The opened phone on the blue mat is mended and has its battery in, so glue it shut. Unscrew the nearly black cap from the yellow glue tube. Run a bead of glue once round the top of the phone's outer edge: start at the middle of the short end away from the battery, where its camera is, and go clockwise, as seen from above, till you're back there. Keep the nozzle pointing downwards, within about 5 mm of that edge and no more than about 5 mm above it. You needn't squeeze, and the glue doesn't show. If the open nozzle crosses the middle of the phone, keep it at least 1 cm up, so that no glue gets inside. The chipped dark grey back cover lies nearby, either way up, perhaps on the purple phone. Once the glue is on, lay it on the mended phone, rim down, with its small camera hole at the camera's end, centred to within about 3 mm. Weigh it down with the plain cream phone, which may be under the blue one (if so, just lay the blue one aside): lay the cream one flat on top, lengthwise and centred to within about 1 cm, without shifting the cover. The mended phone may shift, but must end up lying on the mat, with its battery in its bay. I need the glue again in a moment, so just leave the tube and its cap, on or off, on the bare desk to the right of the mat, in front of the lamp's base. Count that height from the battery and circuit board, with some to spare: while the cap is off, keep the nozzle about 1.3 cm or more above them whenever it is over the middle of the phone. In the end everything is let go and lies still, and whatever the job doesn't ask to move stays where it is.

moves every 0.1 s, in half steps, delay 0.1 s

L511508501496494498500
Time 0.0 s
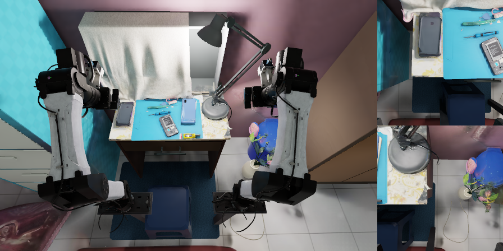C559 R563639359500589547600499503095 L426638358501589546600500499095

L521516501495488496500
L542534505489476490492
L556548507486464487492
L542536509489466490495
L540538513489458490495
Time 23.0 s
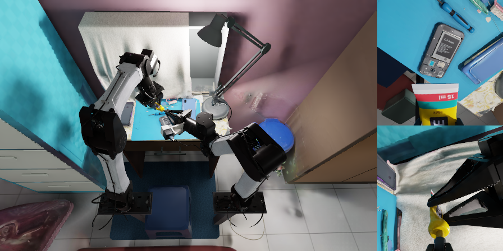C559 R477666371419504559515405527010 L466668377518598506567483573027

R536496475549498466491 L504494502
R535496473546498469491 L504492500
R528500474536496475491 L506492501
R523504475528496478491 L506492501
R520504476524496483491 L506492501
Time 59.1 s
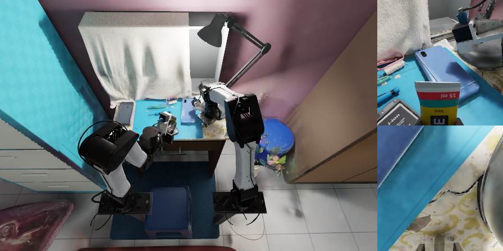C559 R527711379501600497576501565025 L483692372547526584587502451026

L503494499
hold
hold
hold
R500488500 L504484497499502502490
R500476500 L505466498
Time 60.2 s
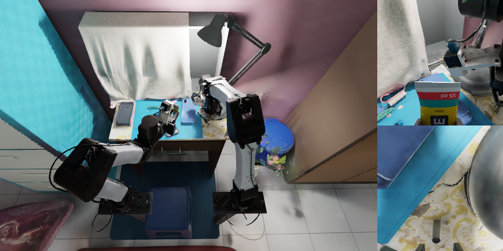C559 R526702380501600499576500565025 L487675375550524583585506447026

R566444454509486513500 L534568474458524551490
R571466448507484517500 L524558474466522544490
R568478450510480520500 L525546476469522541490
R559482460514476522500 L524542478472522540490
R557482460517474524500 L526538482473522538490
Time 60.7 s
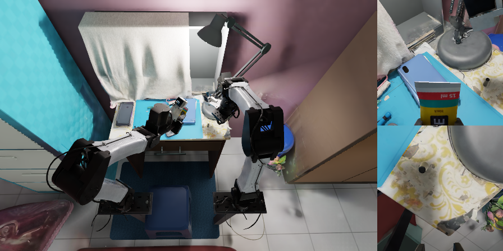C559 R541692372495600504574501567025 L494678374551549571575515436026

R558478461519474525500 L527542480472522540490
R557478463519472525500 L526544479470522539490
R556480462519470525500 L524542478470522539490
R553482459519470525500 L523542480472520540490
R553482454521468526500 L524544478472520540490
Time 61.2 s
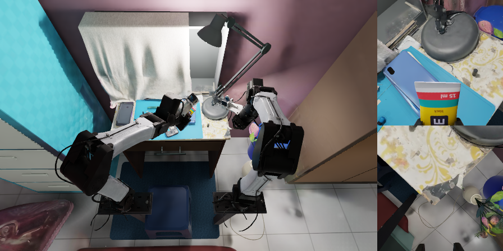C559 R557689364483598513568502573025 L501678374548566558564520425026

R549480453520468527500 L522546477472520540490
R546480449518468526500 L524556478472520540490
R543480447518466528500 L528564478471520542490
R538480449518466526500 L528568478472520540490
R530478457517470526500 L538576476470522543490
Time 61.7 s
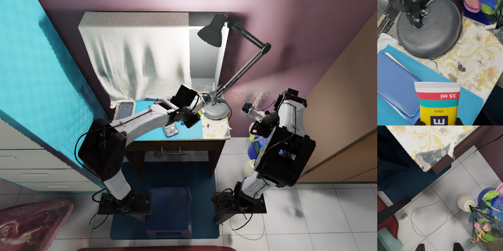C559 R573686356471594520560501580025 L510681374541580544550520416026

R520480467517472524500 L542580476470524548490
R501486480512476521500 L528566478477518540490
R486492487507482517500 L515564474478516536490
R478494494504488515500 L500560471476514535490
R479494497503492512500 L508558479478514536490
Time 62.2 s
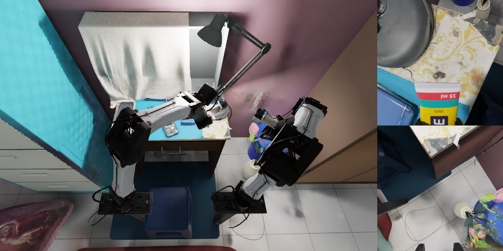C559 R579684351464590523552499586025 L520688372531590531536519409026

R481496498503496512500 L514562480478514536490
R483496499501496512500 L512568470476516537490
R485496499501498512500 L511568468475516539490
R483496499501498512500 L506566469475516539490
R485496499501498512500 L504566469475516539490
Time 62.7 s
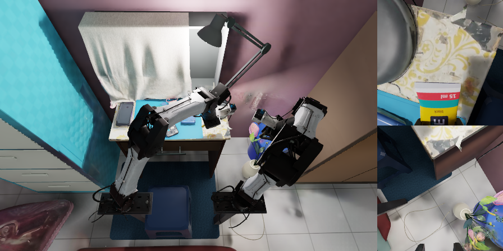C559 R579683351463590523550499587025 L528695373519596521526516405026

R485496499501498512500 L507578466473518543490
R485496499501498512500 L514592462471520546490
R485496499501498512500 L500582462474516541490
R485496499501498512500 L486582460477508534490
R486496498501498512500 L475574464483502527490
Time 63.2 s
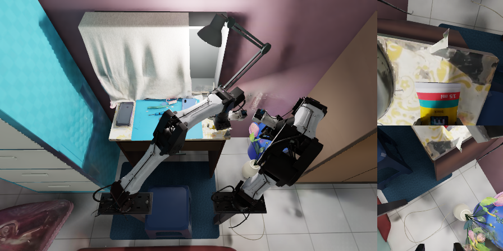C559 R578683351462590523550499587025 L538703373509599514516512402026

R489498499500498509500 L480554477489500519490
R494498499 L482558482490500515490
L477562483490498515490
L477560483490498515490
L475562479489498515490
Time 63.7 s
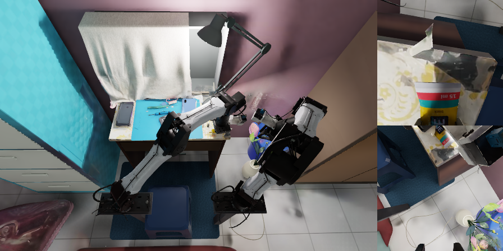C559 R577683351458588523548501588025 L538709371503599510514509401026

L476560480489500515490
L477550483490500513490
L481536484490500511490
L483532485491502509490
L485526486492502507490
L485522489492502507490
L486518491493502505490
L486518491493502505490
L486518491493502505490
L486518491493502505490
L486518491493502505490
L486518491493502505490
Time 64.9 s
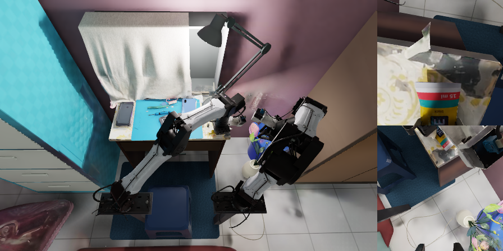C559 R576683351457587523548501588025 L537711370503599510514509401026

L486518491493502505490
L486518491495500506490
L486518491495500506490
L486518491495500506514
L486518491495500506513
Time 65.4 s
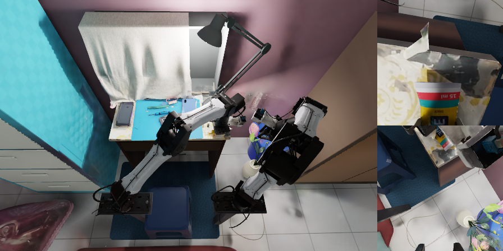C559 R576683351457587523548501588025 L537711370503599510513509401026

L486518491495500506512
L488512492495500506500
L491510496
L491508496
L494496495
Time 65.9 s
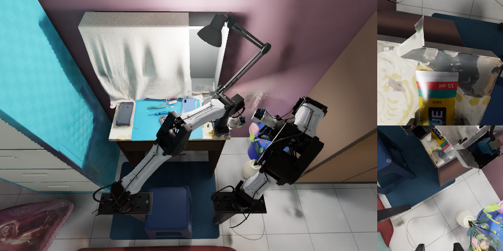C559 R576683351457587523548501588025 L536712370502600508513508401038

L495484496
L490460497499498502500
L482442500499494502500
L453448502497486501508
L430444507502478496508
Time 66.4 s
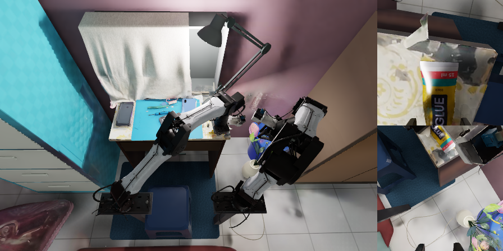C559 R576683351457587523548501588025 L535709370501600508514507401040

L425446509503474493500
L430442517510470489505
L441448525514470485505
L434460522513468486500
L454468518510476487500
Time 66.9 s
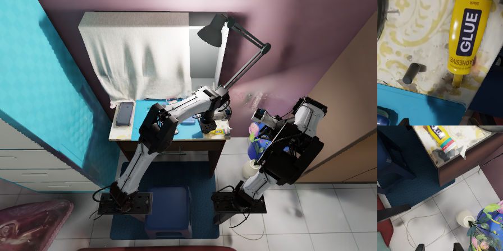C559 R576683351457587523548501588025 L518703370499600506529506404050

L454466522512474488505
L449466522513472486505
L431466518510470487500
L449466518510476489500
L449464522512474488506
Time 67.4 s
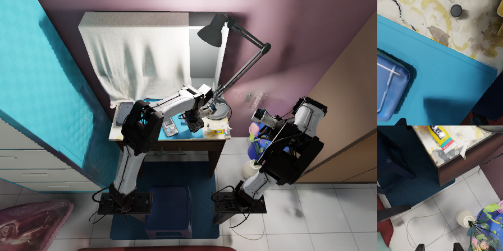C559 R576683351457587523548501588025 L505702372501600509543507410055

L447468519512474488506
L430470513510470489500
L446468516509476491500
L448466520511476490505
L445470518511474490505
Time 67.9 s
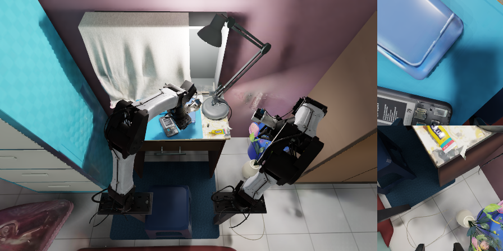C559 R576683351457587523548501588025 L490699375503599513559508419061

L427472514509470491500
L444472515508476493500
L445470518511476492505
L442474514511476492505
L428474512509472491500
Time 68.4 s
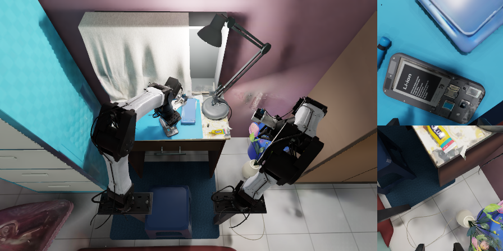C559 R576683351457587523548501588025 L477697377504599516571508430068

L442474514508476493500
L446472516511476492506
L443474513511476492506
L428474512509472491500
L442474514510476494500
